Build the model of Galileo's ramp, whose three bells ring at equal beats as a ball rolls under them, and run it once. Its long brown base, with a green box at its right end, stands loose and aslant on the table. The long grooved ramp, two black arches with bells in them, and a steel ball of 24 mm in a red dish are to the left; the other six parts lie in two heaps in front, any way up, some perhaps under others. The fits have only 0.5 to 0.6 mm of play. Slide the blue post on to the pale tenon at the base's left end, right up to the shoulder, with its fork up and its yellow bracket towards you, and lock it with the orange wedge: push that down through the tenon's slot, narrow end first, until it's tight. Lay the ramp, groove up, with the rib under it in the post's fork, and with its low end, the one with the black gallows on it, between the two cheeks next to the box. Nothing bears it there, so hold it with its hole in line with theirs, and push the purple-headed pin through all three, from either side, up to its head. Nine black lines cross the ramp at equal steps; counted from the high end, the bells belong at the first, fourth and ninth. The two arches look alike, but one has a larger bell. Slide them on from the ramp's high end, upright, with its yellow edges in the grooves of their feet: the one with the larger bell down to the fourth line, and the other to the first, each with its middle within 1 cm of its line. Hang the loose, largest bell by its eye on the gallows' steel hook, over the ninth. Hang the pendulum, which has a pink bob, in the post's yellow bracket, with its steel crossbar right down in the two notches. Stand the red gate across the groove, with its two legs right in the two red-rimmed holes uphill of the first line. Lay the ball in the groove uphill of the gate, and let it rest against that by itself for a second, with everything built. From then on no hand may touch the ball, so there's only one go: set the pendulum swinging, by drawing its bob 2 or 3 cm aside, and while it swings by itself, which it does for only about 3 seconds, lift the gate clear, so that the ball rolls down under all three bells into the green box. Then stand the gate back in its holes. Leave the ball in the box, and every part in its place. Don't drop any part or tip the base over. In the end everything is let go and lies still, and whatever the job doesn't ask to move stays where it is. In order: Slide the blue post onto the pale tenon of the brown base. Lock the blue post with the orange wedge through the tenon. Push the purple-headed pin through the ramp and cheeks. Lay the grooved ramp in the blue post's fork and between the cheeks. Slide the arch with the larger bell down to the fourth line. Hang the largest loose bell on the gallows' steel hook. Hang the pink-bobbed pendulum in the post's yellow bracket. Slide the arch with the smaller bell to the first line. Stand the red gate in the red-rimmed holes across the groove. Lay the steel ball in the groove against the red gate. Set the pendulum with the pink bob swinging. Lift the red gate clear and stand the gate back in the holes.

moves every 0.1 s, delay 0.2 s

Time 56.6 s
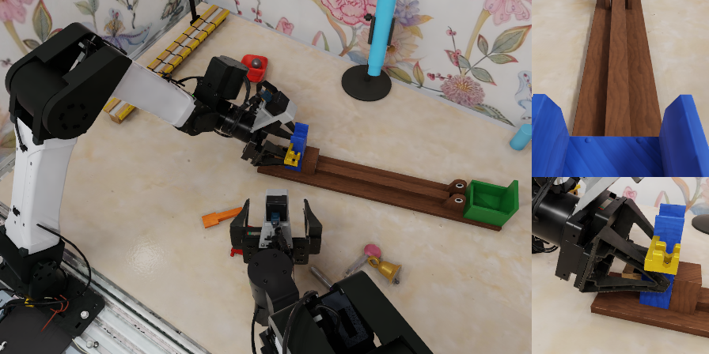C556 R502657344503513599600498497094 L515665376590534472470500405058

L479497501497501502500
L471492504497501503500
L467481507498501502500
L468467511502498501500
L469460511505495502500
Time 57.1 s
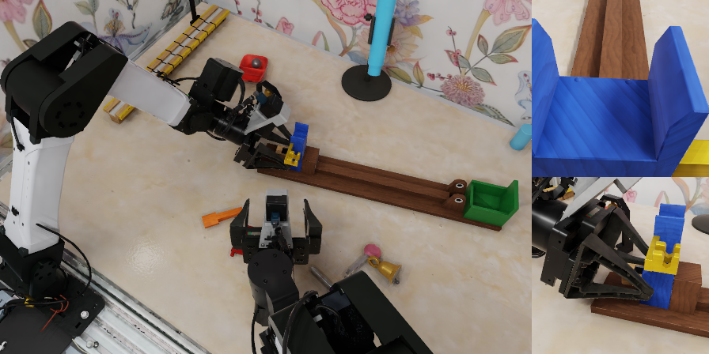C556 R502657344503513599600498497094 L510667376588538472472495404058

L469472494504493507500
L468490480502490513500
L474504478500491513500
L474510479499489515491
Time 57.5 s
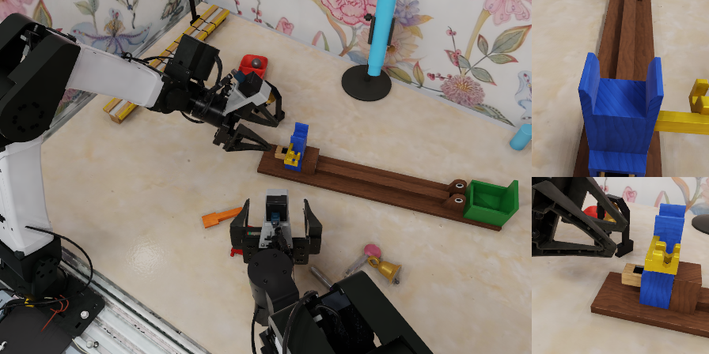C556 R502657344503513599600498497094 L499657377588543480480497402058

L474511478499487517491
L477507482499488514495
L475504482500487515500
L472506482500486516500
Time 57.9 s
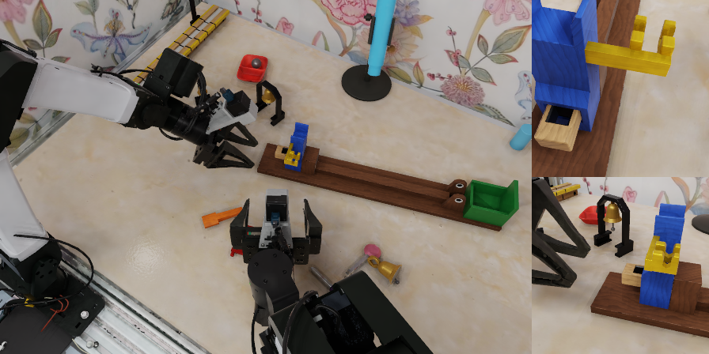C556 R502657344503513599600498497094 L491660368582556488490494401050

L475507483499488515500
L473508481499487516500
L470509480499485517500
L472510481499487515500
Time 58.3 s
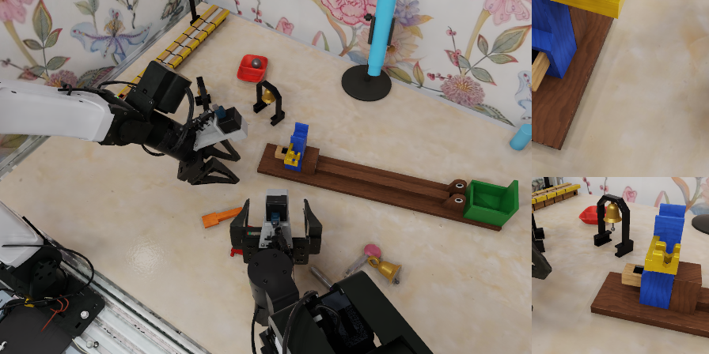C556 R502657344503513599600498497094 L484661363575566498502495400050

L470508481499486516500
L470508483500485516500
L472509483499486515500
L474507483499487514500
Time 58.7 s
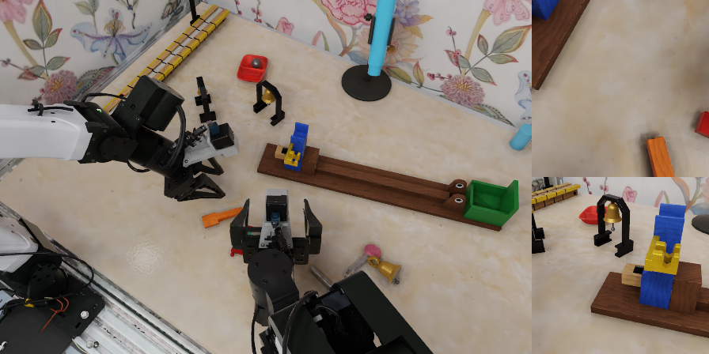C556 R502657344503513599600498497094 L476663355564576506514496401050

L478506487499488512500
L479505487499489510500
L481504489499490509500
L485503492499492507500
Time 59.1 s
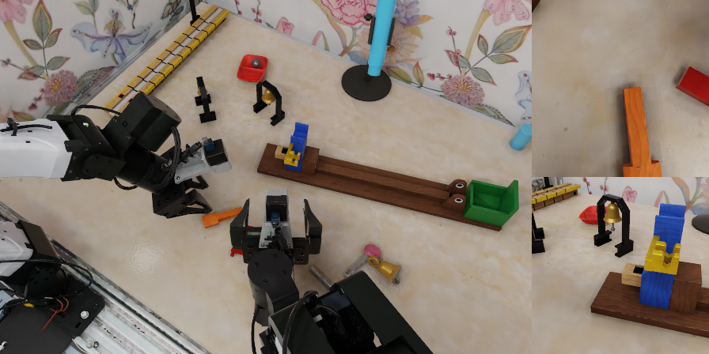C556 R502657344503513599600498497094 L471665349555583511523498403050

L488502493499494506500
L490501493500495504500
L492500492500496503500
L493499492500496503500
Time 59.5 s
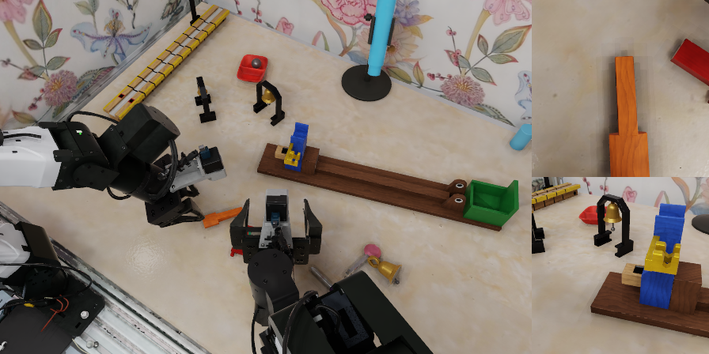C556 R502657344503513599600498497094 L468665346550586514528499404050

L494499493500496503500
L494499496500497502500
L495499499500497502500
L495499501
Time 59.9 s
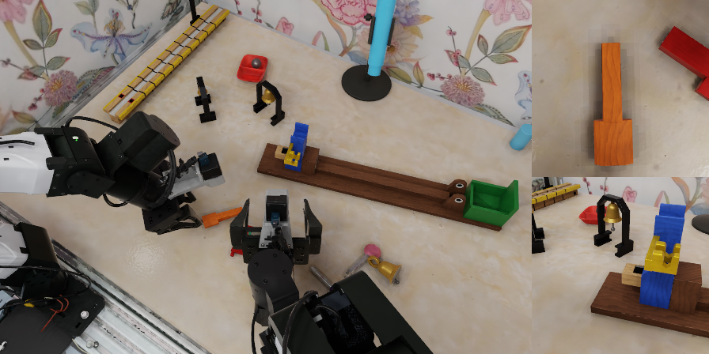C556 R502657344503513599600498497094 L467665343548586514530499405050

L496500501
L497499501
L498499501
L498499501
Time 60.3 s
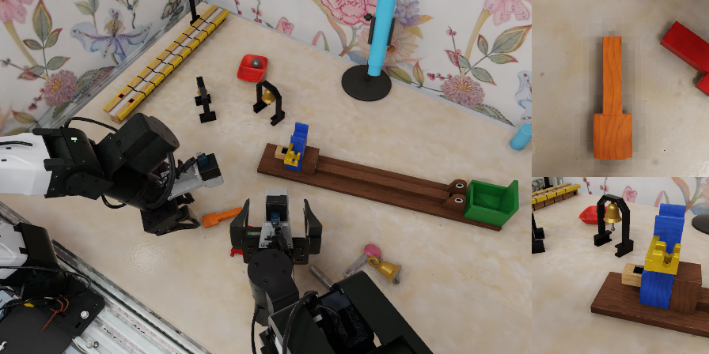C556 R502657344503513599600498497094 L466665343547587515531499405050

L499498501
L500498501
L501498501
L501498501
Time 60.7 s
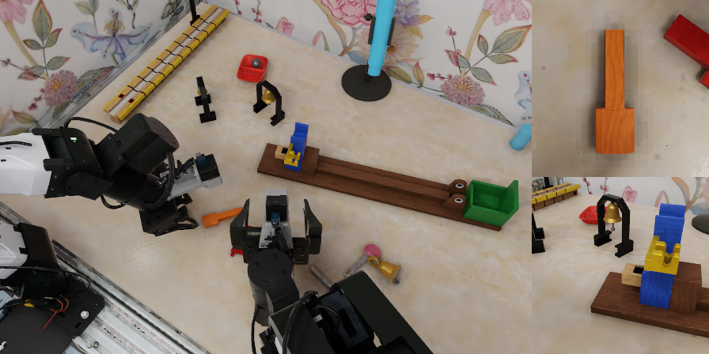C556 R502657344503513599600498497094 L466665343546587515532500405050

L501498501
L501498501
L502498501
R510495502498503499500 L503503502499500503500
R519489504496505498500 L504507503498499508500
R524477506498506499500 L511509505497499510500
R525464507502507501500 L515509506497500509500
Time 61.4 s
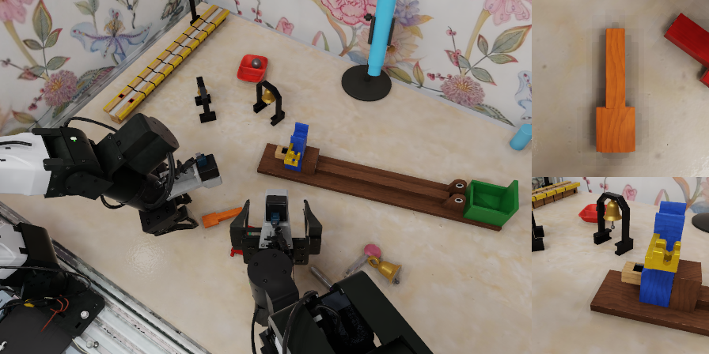C556 R503658344504516599600497497094 L466666344544589515532500405050

R520463507504506502500 L516507506498500507500
R512475506503504501500 L510504504499500504500
R508485505502502501500 L508508502
R506490504 L506512501499501502500
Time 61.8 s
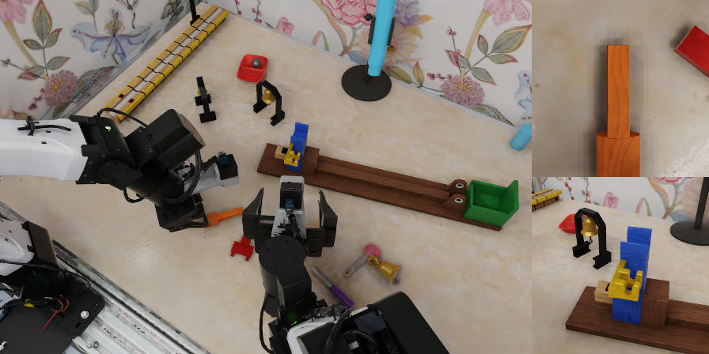C556 R509649345508514599600498492094 L471668345537592512532499405050

R505490503 L508515501
R504489503 L507514501500501502500
R504488503 L507511500
R503489503 L505511500
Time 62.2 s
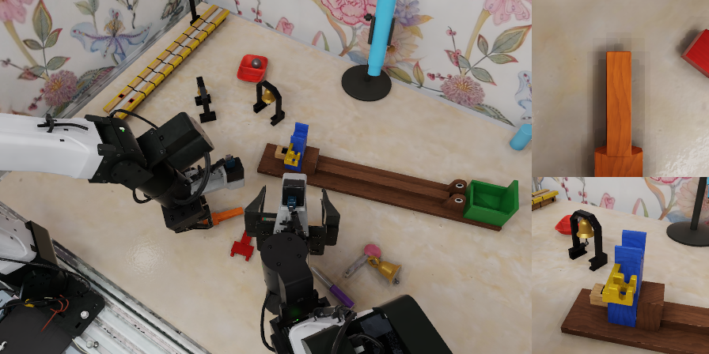C556 R509650345509515598600497491094 L471672346534593511532499405050

R501489503 L504512500500500501500
R499493502 L501514499
R500498501 L498516498498500503500
L498513497498501503500
